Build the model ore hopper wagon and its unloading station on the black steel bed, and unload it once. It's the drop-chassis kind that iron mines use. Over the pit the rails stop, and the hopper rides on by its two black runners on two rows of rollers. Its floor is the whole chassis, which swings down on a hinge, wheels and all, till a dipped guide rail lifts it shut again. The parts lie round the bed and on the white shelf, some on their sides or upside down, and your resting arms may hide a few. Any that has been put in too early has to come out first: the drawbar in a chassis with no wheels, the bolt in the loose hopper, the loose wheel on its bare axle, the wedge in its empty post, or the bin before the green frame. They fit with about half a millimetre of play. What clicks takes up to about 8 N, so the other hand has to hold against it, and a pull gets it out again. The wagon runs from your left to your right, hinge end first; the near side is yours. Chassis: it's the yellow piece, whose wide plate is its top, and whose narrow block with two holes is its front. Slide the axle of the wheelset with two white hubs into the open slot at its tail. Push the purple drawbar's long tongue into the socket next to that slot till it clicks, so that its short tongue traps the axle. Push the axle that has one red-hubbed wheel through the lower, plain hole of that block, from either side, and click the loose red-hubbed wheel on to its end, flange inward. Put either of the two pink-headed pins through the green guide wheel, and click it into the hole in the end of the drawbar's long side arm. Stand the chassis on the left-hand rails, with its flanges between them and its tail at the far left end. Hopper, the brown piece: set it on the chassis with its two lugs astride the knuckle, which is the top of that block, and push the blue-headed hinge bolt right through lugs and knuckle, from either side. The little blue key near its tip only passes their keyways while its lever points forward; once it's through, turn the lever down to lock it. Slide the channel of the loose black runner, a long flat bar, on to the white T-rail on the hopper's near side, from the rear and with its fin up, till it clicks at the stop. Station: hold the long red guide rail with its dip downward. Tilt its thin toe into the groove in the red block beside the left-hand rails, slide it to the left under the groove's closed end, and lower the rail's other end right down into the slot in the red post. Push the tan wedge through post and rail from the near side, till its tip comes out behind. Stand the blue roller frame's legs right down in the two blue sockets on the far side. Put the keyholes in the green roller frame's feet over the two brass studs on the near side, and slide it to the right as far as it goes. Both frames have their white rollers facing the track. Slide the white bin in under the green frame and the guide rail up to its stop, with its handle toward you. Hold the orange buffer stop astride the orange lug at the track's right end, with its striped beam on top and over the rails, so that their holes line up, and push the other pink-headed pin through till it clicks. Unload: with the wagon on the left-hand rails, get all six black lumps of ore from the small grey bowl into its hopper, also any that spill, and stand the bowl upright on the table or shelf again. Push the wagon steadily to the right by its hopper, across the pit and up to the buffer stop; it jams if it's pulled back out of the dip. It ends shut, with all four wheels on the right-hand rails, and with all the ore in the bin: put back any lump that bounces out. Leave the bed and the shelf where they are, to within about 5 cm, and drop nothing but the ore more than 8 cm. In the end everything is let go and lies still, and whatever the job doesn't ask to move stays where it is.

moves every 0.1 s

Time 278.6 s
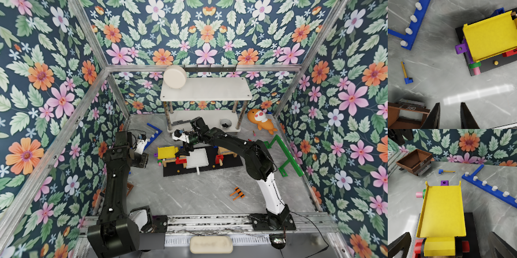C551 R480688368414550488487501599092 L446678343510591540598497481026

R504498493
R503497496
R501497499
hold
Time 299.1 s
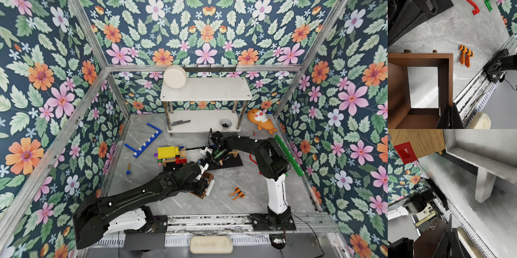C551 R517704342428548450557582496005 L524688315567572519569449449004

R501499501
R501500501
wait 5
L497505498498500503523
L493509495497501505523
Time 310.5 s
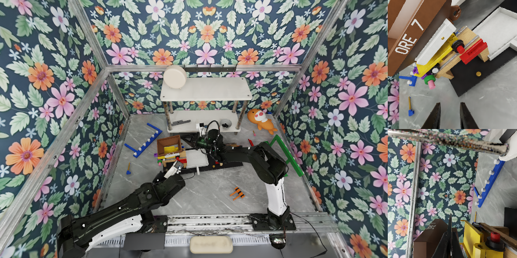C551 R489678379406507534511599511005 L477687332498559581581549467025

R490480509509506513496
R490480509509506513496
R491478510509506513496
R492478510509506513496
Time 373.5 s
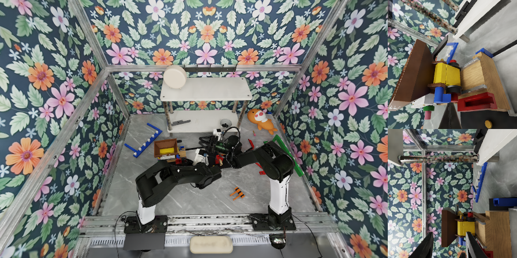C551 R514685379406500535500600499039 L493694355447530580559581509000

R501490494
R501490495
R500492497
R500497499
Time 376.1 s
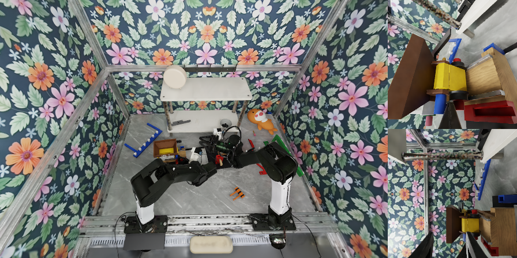C551 R515682378406499534499600499039 L486695357444530577556583508000

L488484468494496511500
L501485474497498506500
L510491483500499502500
L509501492500499499500
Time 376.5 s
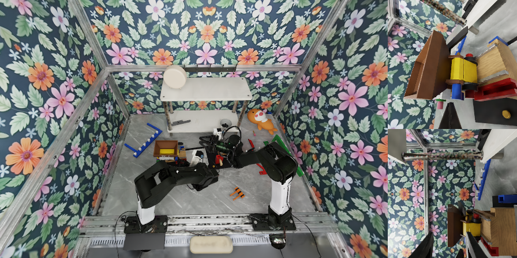C551 R515682378406499534499600499039 L488690350443528577553585508000

L509506495500499498500
L510506497500500497500
L511506499
L512507499499500498500
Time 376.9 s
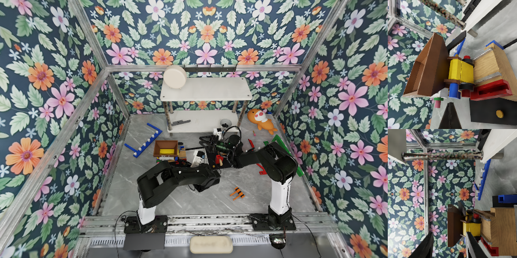C551 R515682378406499534499600499039 L490690350444528578556582511000

L511508499499500498500
L511508498499500498500
L509508498
L507507499
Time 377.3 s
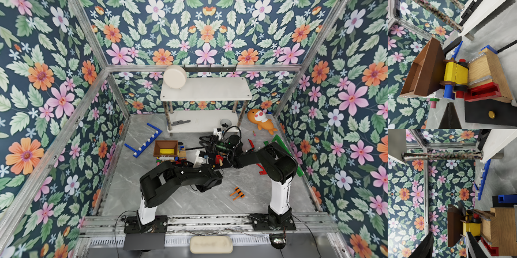C551 R515682378406499534499600499039 L493690350445528579558581512000

L503507499
L502507498497500501500
L501507498497500501500
L501507498497500501500
L501507498497500501500
L501506499497500501500
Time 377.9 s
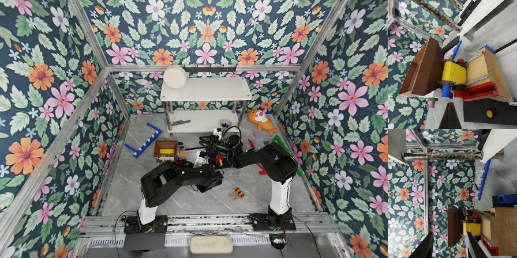C551 R515682378406499534499600499039 L493691350445528579558581511000

L501505499
L501503500
hold
hold
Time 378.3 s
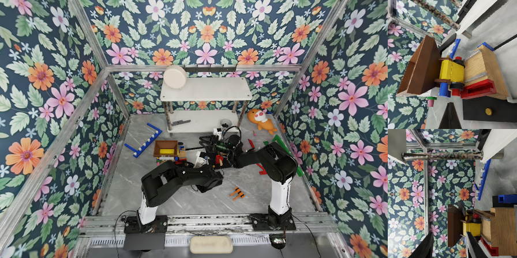C551 R515682378406499534499600499039 L493692350445530578557581510000

hold
hold
hold
L499492499499499492500
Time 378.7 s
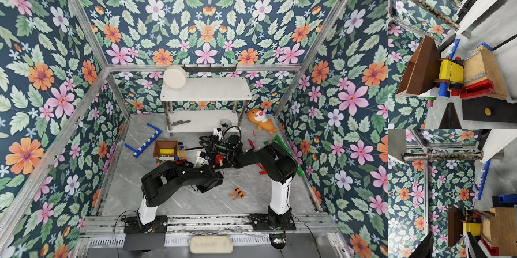C551 R515682378406499534499600499039 L494692350445530578558581509000

L498485497498499485500
L498477496497499478500
L497472495497500474500
L497475493496501474500
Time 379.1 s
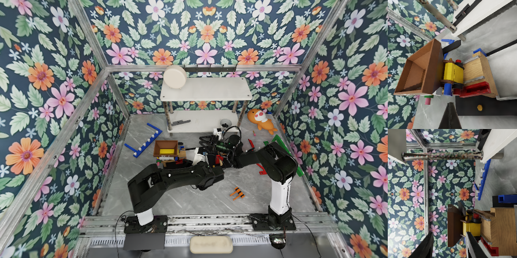C551 R515682378406499534499600499039 L495685348453542578574567508000

L496480493494501475500
L496482494494500476500
L497482494494500475500
L498481494494500475500
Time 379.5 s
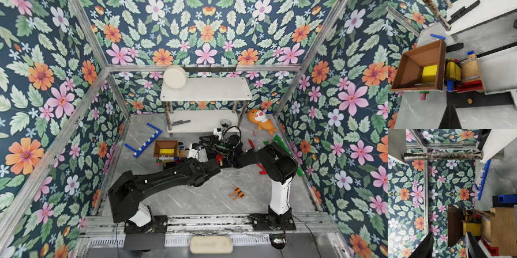C551 R515682378406499534499600499039 L494678346465556575588547505000

L500479494495501474500
L500478496495501473500
L501476498496501471500
L503478504497502471522
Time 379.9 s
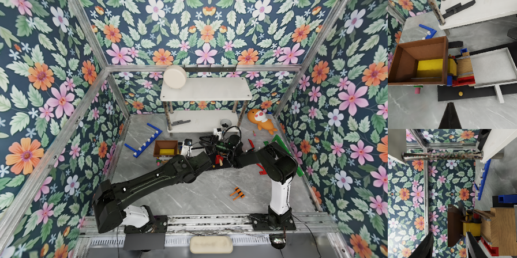C551 R515682378406499534499600499039 L492673345479567571596526504003

L506480508497503471522
L510485515499505475515
L513489520501507479500
L508494519503506487500
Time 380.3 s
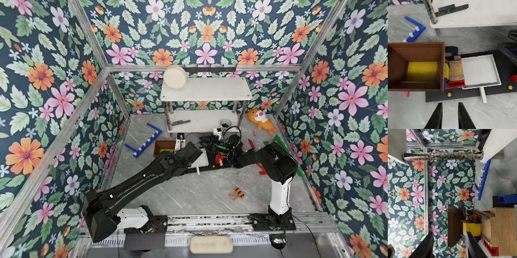C551 R515682378406499534499600499039 L491670349494572569600506503021

L501498516503503492500
L496500512503501496500
L494499510503500497500
L496498510504500497500
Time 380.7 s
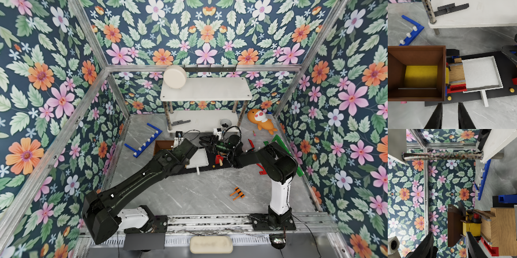C551 R515682378406499534499600499039 L489672352494573568600505502021

L497498510504501496500
L498498511504501496500
L498498512504501496500
L498497512504500496500
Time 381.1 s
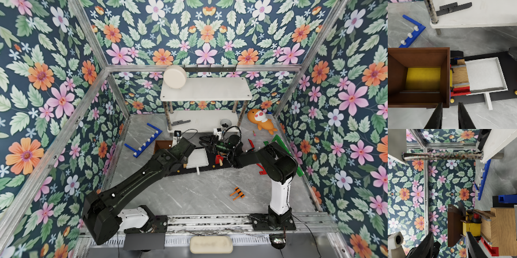C551 R515682378406499534499600499039 L487674354494574568600506503021

L499498511504500496500
L499499511504501496500
L500500511504501496500
L500500511504501496500
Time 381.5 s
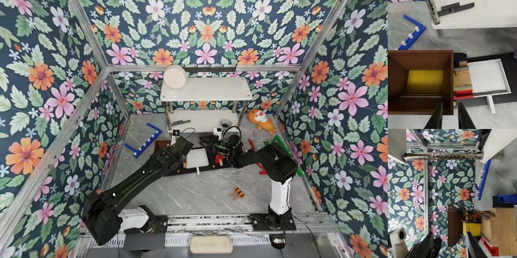C551 R515682378406499534499600499039 L486675355494574567600506503021

L500498512504501496500
L501497510504501496500
L502497508504501497500
L504497506504501497500
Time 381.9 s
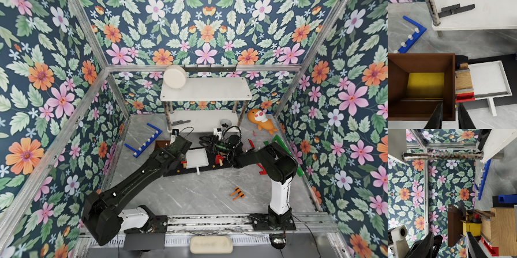C551 R515682378406499534499600499039 L485675357494573568600505503021

L504497505504500497500
L503497505504500497500
L503497505504500497500
L503496505503500497500
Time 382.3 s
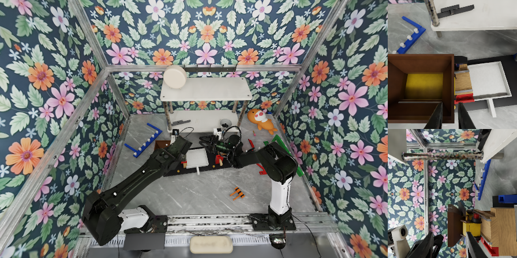C551 R515682378406499534499600499039 L486675357495573569600504503021

L502495504503500498500
L501495502
L500497501
L499498500
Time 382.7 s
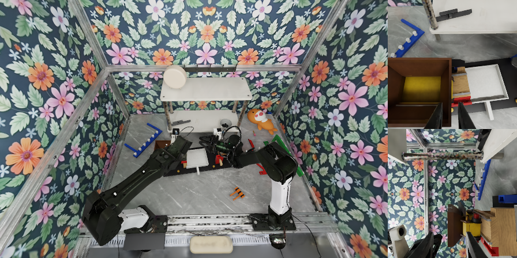C551 R515682378406499534499600499039 L486675358496571570600503503021

hold
hold
hold
hold
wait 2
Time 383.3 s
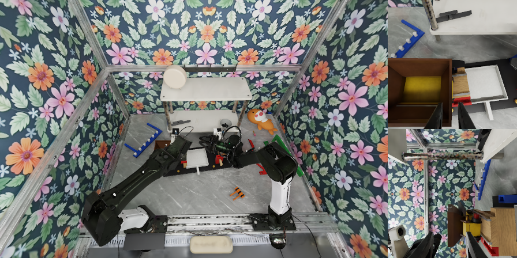C551 R515682378406499534499600499039 L486674358496571570600502503021

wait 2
L499502501
L499503503
L500504504
L501504506
L503504507
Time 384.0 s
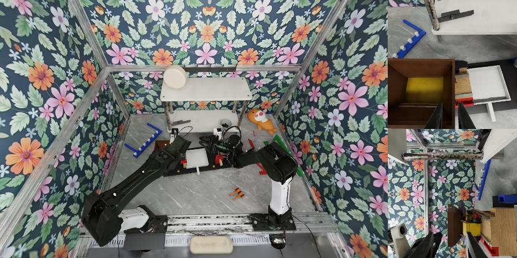C551 R515682378406499534499600499039 L485674359495571570600503504021

L503505508
L504507508
L505508508
L505509508
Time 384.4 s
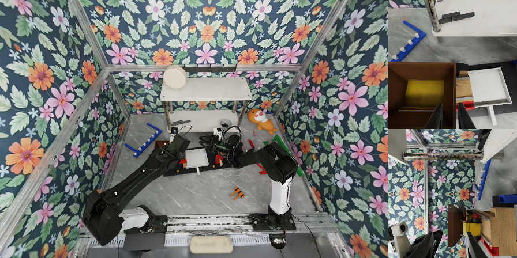C551 R515682378406499534499600499039 L485675361495570571600503504021

L505509508
L505509508
L505509508
L505509508
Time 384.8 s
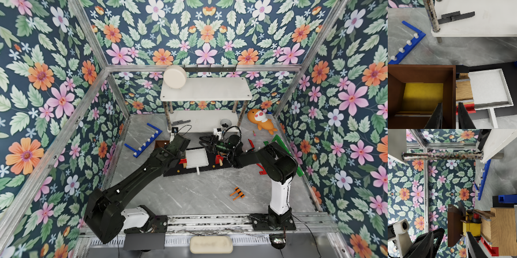C551 R515682378406499534499600499039 L485676362495571571600503504021

L504509507
L504509507
L504509507
L505509508
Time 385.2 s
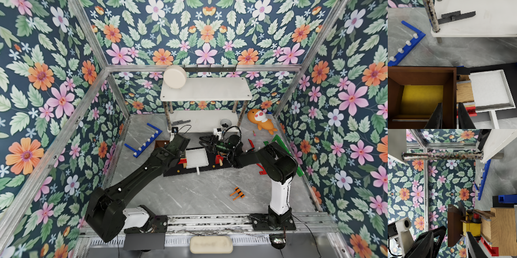C551 R515682378406499534499600499039 L484678363495571571600503504021

L505509508
L505510508
L504509508
L505510505
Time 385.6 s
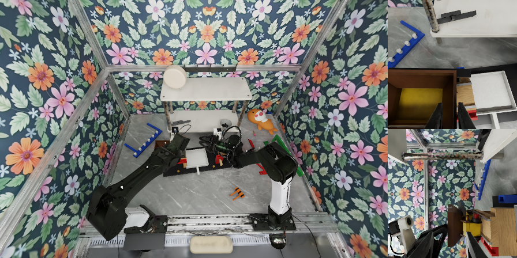C551 R515682378406499534499600499039 L484679365495571571600503504021

L507510502
L507509501
L507507502
L506505503
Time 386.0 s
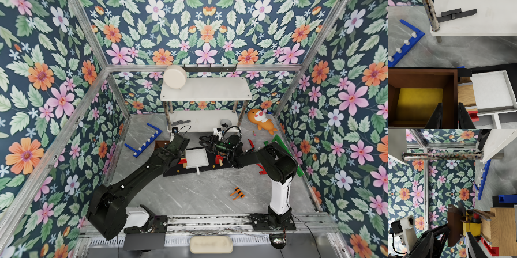C551 R515682378406499534499600499039 L484680365495571570600503504021

L505505503
L505505502
L505505502
L505505502
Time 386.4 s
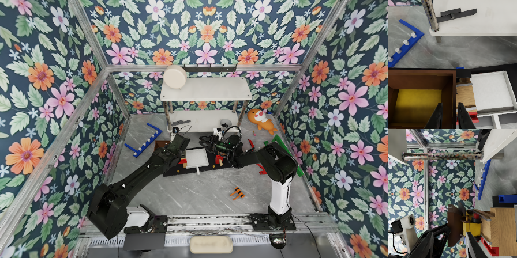C551 R515682378406499534499600499039 L485681365495571570600503504021

L504503501
L503500500
hold
hold
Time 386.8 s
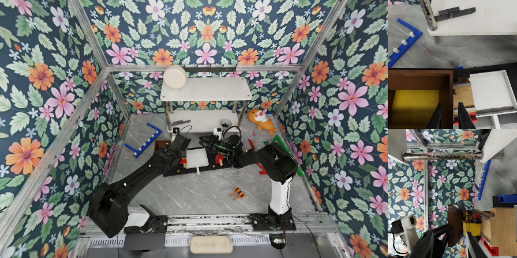C551 R515682378406499534499600499039 L485682365495571570600503503021

hold
hold
L500499500500500499479
L500499500500501500479
L500499500500501500493
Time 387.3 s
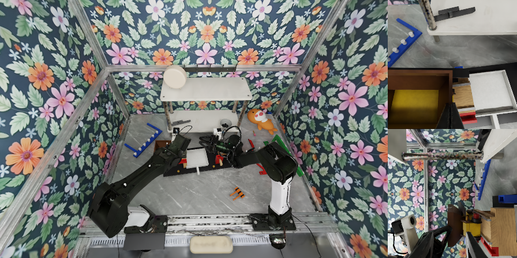C551 R515682378406499534499600499039 L486682365496571570600503503004

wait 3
L498497501500499498497
L497494502500497497497
L496494504500494494497
L495493506501491491497
L494492507501490490497
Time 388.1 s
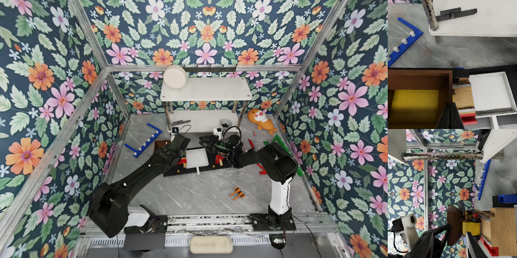C551 R515682378406499534499600499039 L485681366495571570600501506004

L494492508501489490497
L495493507501491491497
L496494506501492493497
L498496505501494495497
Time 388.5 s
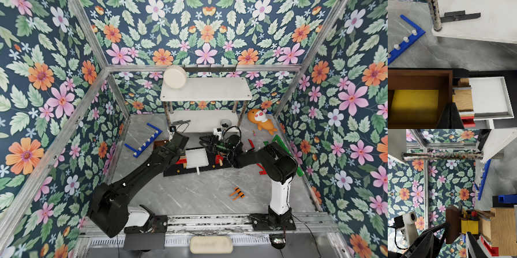C551 R515682378406499534499600499039 L484680367495571570599497510004

L499496504501495495497
L499496504501496495497
L499496504500496496497
L499497503500497496497
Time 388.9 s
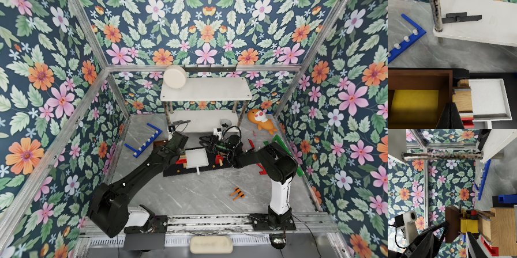C551 R515682378406499534499600499039 L483680367495571570599494513004

L500498502500498498497
hold
hold
hold
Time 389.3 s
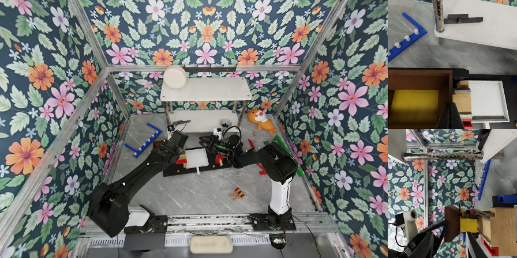C551 R515682378406499534499600499039 L483679368495571570599492515004

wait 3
L503500500
L504501500
L503501500
L502501500
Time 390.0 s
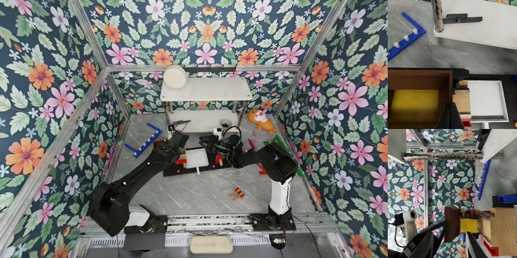C551 R515682378406499534499600499039 L484679368495571570599492515004

L502501500500501501497
L502502500500501503497
L503503500500501504497
L503504500500501505497
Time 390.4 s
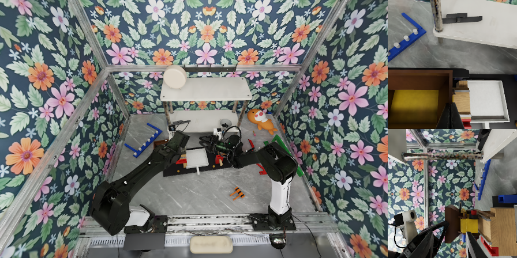C551 R515682378406499534499600499039 L484680368494571570599494515004

L503504500500500505497
L502505500499500505497
L501504500499500504497
L499504500499500504497
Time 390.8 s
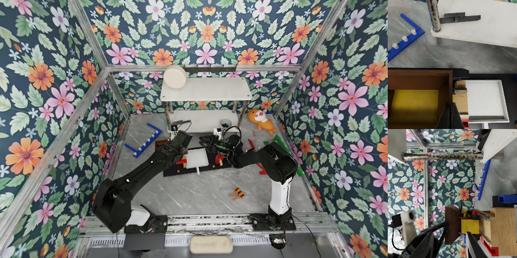C551 R515682378406499534499600499039 L486680368493571570599495514004

L497504499500500504517
L497504499500500504517
L494503492498499505513
L491500486497498506500
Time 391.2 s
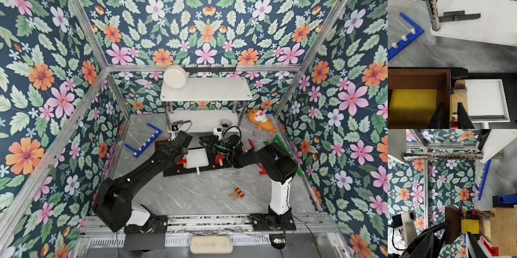C551 R515682378406499534499600499039 L486681368493572569599496514019

L486498480496497508500
L483495477495496508500
L492478476500498504500
L502464477504501499500
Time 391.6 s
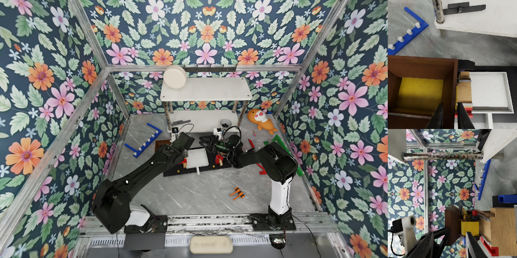C551 R515682378406499534499600499039 L486680363491574566599500514019

L503467483505501499500
L497476491505499500500
L491490495502497502500
L489497496501498504500
